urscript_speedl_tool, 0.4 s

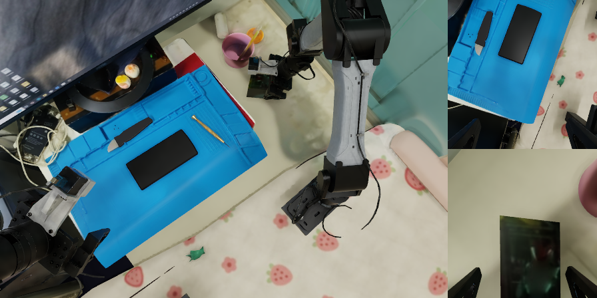R 145 877 458, -41 91 0, 10 4 99, 94. L -244 516 15, 24 91 35, 82 0 -57, 94. Camera 868, 0 97 26, 100 0 0

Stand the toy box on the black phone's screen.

speedl(in_tool([-0.014, -0.001, 0.026, 0.00, -0.01, 0.01]), a=5) # right
rq_move(0) # right
speedl(in_tool([0.000, 0.000, 0.000, 0.00, 0.00, 0.00]), a=5) # left
rq_move(0) # left
